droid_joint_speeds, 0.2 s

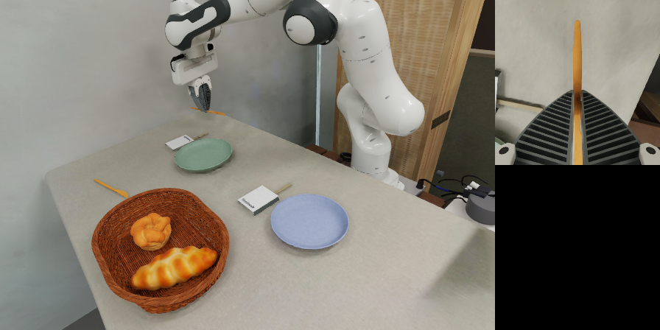R joints -9 23 -67 -100 22 108 39, 243 -563 73, -1 0 -100, -97 -26 0, 7. Camera 745 412 514, -47 -69 -56, -78 62 -11

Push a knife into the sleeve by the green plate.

[0.17, 0.01, -0.17, -0.08, 0.04, 0.02, 0.72, 0.95]
